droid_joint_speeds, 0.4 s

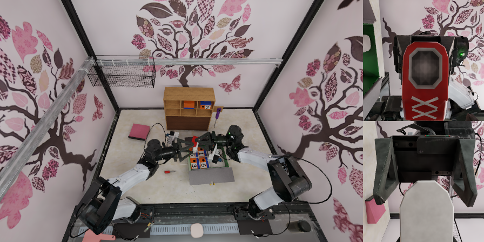R joints 22 90 43 48 -69 -90, 278 -19 247, -3 100 0, -1 0 100, 36. L joints -30 75 31 45 48 -91, 243 17 246, 20 -98 -1, 1 -1 100, 75. Camera -112 77 890, 64 -2 -77, -2 -100 1

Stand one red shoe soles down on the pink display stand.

[0.00, 0.00, 0.00, 0.00, 0.00, 0.00, 0.66, -0.03, 0.04, 0.03, 0.01, -0.01, 0.00, 0.19]
